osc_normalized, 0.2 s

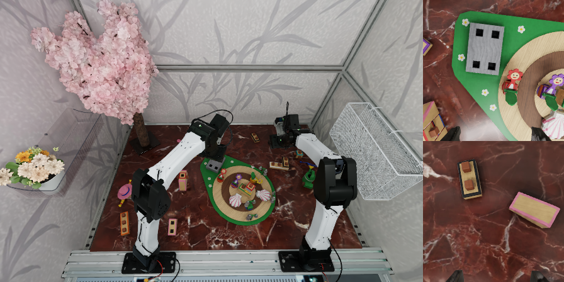R 510 -265 109, 55 10 -83, 12 -99 -5, 54. L 368 48 191, 31 -15 -94, -35 -94 3, 55. Camera -128 68 882, 64 -1 -77, -1 -100 0

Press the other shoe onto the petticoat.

[0.218, 0.146, -0.082, -0.006, -0.124, 0.118, -0.19, 0.000, 0.000, 0.000, 0.000, 0.000, 0.000, -0.20]
